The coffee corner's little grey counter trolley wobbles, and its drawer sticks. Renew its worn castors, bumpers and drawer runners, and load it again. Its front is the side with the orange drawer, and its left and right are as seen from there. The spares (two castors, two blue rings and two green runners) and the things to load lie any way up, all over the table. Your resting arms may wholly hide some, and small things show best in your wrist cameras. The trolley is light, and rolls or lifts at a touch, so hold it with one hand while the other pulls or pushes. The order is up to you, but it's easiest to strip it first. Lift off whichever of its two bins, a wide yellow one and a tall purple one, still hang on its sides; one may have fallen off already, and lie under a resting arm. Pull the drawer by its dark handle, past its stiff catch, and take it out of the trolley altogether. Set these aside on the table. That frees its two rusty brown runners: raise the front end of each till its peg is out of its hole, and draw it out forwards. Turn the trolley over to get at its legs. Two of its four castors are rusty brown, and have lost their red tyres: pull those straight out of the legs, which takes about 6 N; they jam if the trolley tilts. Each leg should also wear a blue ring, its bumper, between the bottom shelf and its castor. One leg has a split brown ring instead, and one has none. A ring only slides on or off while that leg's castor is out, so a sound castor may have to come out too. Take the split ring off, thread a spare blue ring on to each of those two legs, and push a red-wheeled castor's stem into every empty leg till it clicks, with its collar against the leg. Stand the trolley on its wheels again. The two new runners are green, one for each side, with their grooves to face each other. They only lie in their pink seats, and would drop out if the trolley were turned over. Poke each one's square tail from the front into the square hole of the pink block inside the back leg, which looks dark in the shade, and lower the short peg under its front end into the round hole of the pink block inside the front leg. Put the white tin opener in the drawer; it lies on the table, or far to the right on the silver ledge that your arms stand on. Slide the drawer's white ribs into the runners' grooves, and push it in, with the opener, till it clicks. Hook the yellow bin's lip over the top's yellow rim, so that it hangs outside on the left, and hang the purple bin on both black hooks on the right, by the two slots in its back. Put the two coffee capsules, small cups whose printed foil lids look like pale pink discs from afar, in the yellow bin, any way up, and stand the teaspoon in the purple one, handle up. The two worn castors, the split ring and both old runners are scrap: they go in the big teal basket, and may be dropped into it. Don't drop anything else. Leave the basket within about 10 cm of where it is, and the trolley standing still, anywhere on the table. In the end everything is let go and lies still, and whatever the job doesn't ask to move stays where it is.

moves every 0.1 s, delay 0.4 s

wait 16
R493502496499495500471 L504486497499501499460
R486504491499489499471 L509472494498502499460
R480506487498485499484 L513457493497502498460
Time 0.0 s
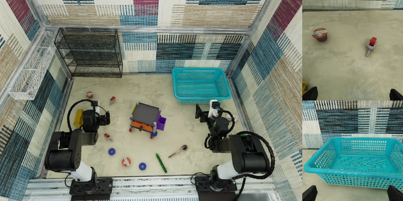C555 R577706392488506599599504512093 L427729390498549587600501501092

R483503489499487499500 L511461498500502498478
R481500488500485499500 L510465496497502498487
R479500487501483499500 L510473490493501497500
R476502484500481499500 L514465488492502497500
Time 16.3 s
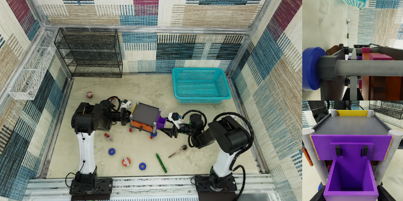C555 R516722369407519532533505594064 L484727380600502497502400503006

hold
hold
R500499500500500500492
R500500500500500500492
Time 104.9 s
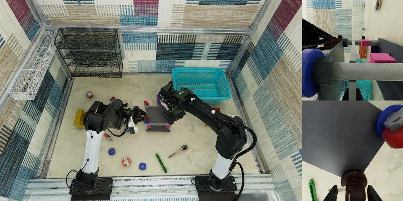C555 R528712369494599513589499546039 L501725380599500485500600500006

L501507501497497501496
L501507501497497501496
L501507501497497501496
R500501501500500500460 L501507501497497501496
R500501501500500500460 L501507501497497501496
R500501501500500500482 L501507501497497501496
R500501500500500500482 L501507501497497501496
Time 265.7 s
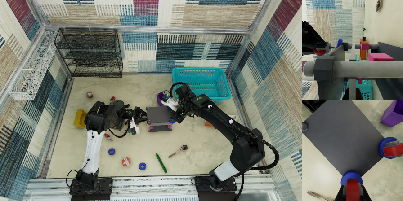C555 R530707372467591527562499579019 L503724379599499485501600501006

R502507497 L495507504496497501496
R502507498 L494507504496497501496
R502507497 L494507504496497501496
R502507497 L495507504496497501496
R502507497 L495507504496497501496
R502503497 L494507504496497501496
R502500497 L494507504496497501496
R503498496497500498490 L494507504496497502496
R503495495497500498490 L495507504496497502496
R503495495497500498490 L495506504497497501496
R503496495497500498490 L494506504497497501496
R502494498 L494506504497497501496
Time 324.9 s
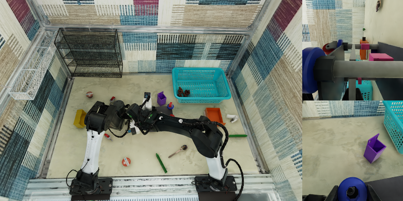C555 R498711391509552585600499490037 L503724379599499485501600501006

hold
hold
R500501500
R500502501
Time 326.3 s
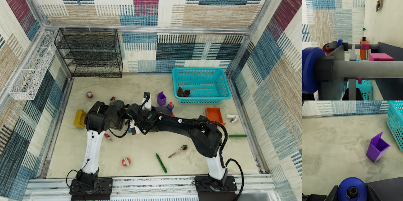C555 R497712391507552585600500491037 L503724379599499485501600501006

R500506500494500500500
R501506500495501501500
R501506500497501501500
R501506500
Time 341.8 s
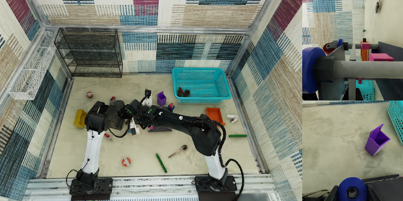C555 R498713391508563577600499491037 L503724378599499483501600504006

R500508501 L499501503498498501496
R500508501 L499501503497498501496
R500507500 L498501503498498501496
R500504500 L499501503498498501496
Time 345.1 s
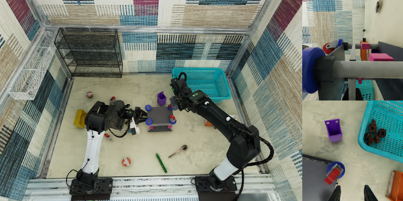C555 R540698390496582557593483532031 L503724378599499484501600502006

R529507491493477497500 L499501502
R530508492493477497500 L499500502
R529510492493476497500 L499500502
R528513492492477497500 L499500502
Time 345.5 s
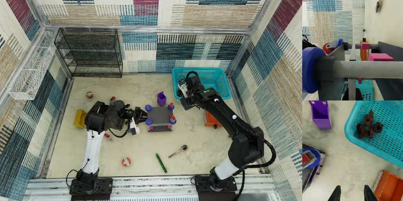C555 R553702392493587548587481546031 L503724378599499484501600502006

R528517493491477497500 L499500502
R528521494489477496500 L499500502
R527519495490477497500 L499500502
R528514497492477497500 L499500502
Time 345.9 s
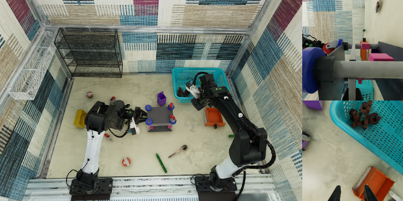C555 R567705392491590542578480560031 L503724378599499484501600502006

R529510499493477498500 L499500502
R528509500493478498500 L499500502
R529512499493478498500 L499500502
R529514498492478498500 L499500502
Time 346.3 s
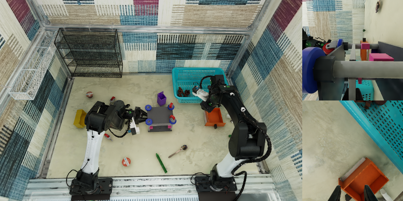C555 R580714391492595529566483573031 L503724378599499484501600502006

R529514497492478498500 L499500502
R530513498492479498500 L499500502
R530514497491479498500 L499500502
R531514496491479498500 L499500502
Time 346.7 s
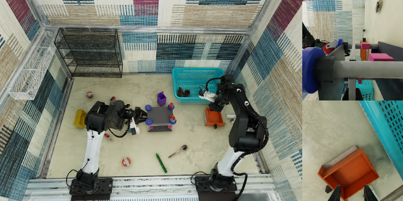C555 R592719393493597522552485584031 L503724378599499484501600502006

R533515495490480497500 L499500502
R532514493490481496500 L499500502
R529512493490482497500 L499500502
R522509492491484498500 L499500502
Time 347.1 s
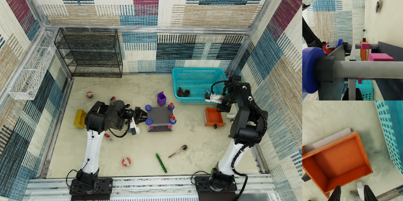C555 R604725395494599514538489592031 L503724378599499484501600502006

R517507492492487499500 L499500502
R512505490492489499500 L499500502
R510504491493491500500 L499500502
R508503491493492500500 L499500502
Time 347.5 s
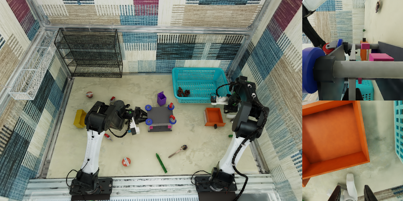C555 R616730396498600508523493597031 L503724378599499484501600502006

R507503491494493501500 L499500502
R505502490494494501500 L499500502
R505502491494495502500 L499500502
R505502491494495502500 L499500502
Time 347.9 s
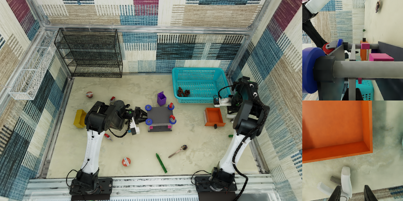C555 R620733396500600505515495599031 L503724378599499484501600502006

R503502492494495502500 L499500502
R500501490494496502500 L499500502
R497499490494497503500 L499500502
R496498490495498503500 L499500502
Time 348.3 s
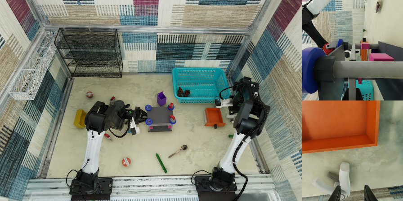C555 R623734397502600504512496599031 L503724378599499484501600502006

R496498491495498503500 L499500502
R496499490495498503500 L499500502
R496499491496499503500 L499500502
R497500493496500502500 L499500502
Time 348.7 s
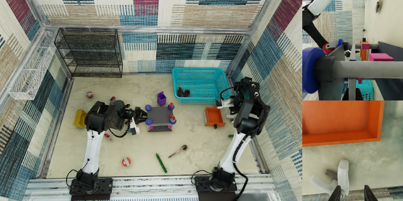C555 R624734397502600503510497600031 L503724378599499484501600502006

R497500495 L499500502
R498500498 L499500502
L499500502
L499500502
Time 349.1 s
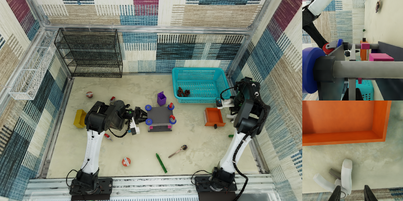C555 R624734395501600499508501600031 L503724378599499484501600502006

L499500502
L499500502
L499500502
L499500502
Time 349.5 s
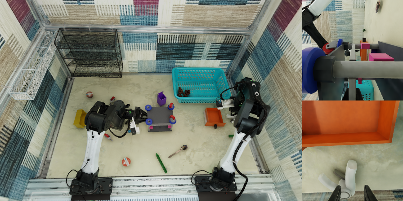C555 R624734394500600497508503600031 L503724378599499484501600502006

L499500502499498500516
L499500502499498500516
L499500501498499500513
L499493501
L499493501
L499493501
L499493501
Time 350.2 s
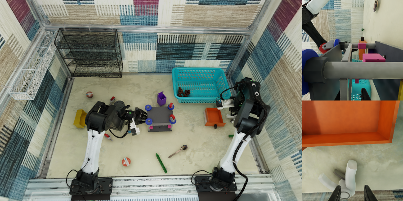C555 R624734394500600497508503600031 L503726379599500485500600501021

L499493501
L499494501
L500494501
L500495500
L500496500
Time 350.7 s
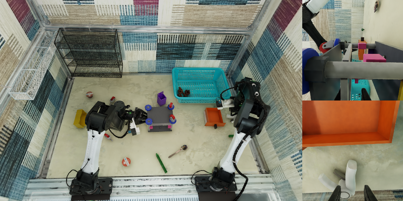C555 R624734394500600497508503600031 L503726379599500485500600499021

L500496500
L500497500
L500497500
L500497500
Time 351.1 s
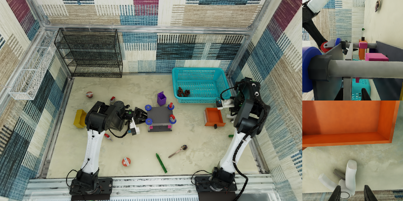C555 R624734394500600497508503600031 L503726379599499485500600499021

L500497500
L500497500
L500497500
L500497500
L500497500
L500497500
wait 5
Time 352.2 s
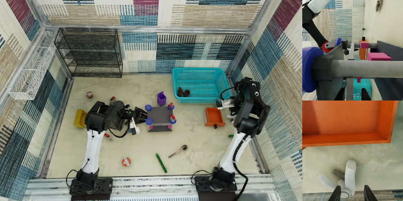C555 R624734394500600498509502600031 L503725379599499485501600500021

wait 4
L495501504500498501500
L490501508500497501500
L486501511500495500500
L485502511499495500500
L486503510499495500500
L488504508498496500500
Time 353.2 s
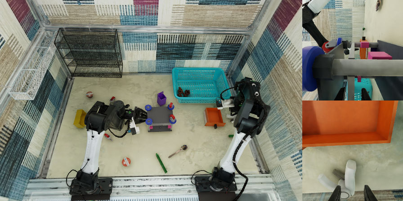C555 R624734394500600498509502600031 L502724380599500487501600501021

L490504507498497500500
L491504505498497500500
L493504505
L493504505498498501500
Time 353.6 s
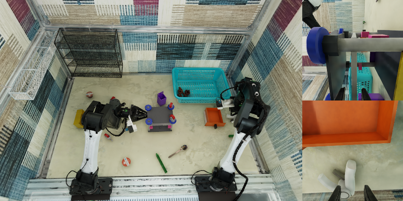C555 R624734394500600498509502600031 L497724384600500492501600502021

L493504504
L493504505498498500500
L495502504
L498501503
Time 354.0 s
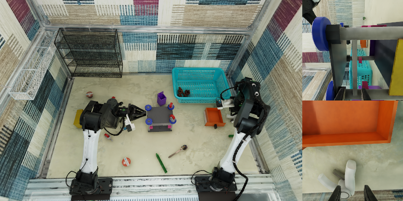C555 R624734394500600498509502600031 L494724386600500496501600502021

L500503501
L501503501
L501504500
L501504500
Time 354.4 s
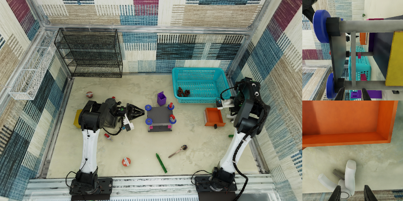C555 R624734394500600498509502600031 L492724387600500498500600502021

L501504500
L501505500
L501505500
L501505500
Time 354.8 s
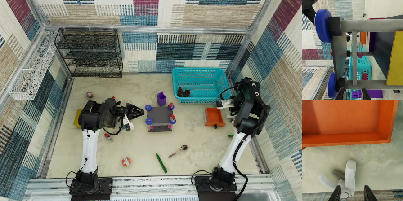C555 R624734394500600498509502600031 L492724387600499498501600502021

L501505500
L501503500
hold
hold
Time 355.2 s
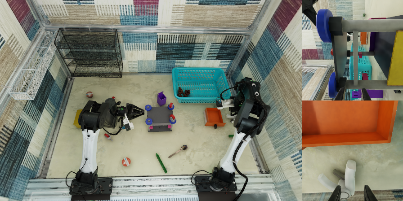C555 R624734394500600498509502600031 L492724387600499498501600501021

hold
R501507499501501500500
R503513498
R503517496502502500500
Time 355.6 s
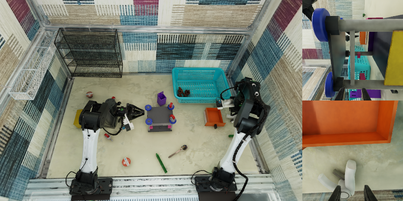C555 R624734394500600498509502600031 L492725387600499498501600501021

R504515497502503499500
R505509500503503499500
R506504503503502499500
R506503503503501499500
R504506500
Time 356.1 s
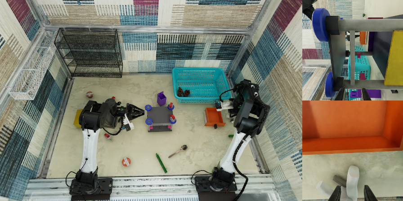C555 R623739392499600497509503600031 L492725387600499498501600501021

R503509498
R503509498
R503506500
R503504500
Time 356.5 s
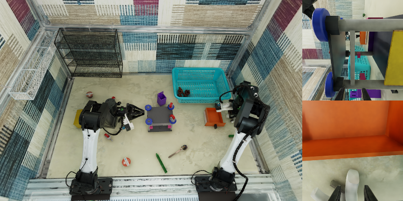C555 R624741393500600499511501599031 L492725387600499498501600501021

R502503499
R502503498
R502504497
R502504497
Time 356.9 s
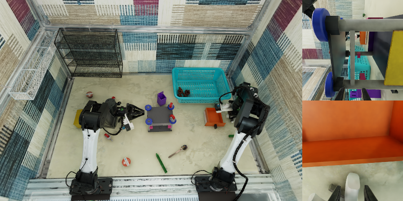C555 R624742393501600500511500599031 L492725387600499498501600501021

R501503497
R501502498
hold
hold
R500501500500500500469
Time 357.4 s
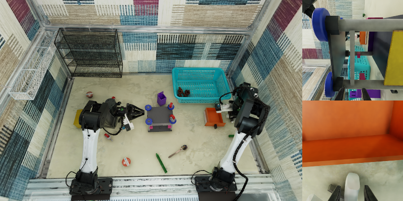C555 R625743393500600500511500599031 L492725387600499498501600501021

R500501499500500500469
R500500500500500500483
R500500500500501500484
R500500500500500500484
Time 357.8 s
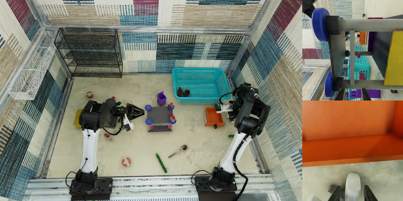C555 R625743393500600500511500599017 L492725387600499498501600501021

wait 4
R500490500 L496499498494497502516
R499479500 L493499497488494503516
R491467500500499500490 L491497495482491503509
R483456502500498500490 L489491497481489504500
R484459504 L490489500487490503500
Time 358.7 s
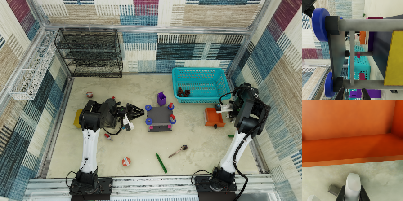C555 R625743393500600500511500599017 L492725387600500498500600500028

R475456504502497499490 L490490501486490502500
R467453503503496498490 L490493499485490502500
R466453503503496498490 L490494498483490502500
R461459503504496498490 L489491498483489502500
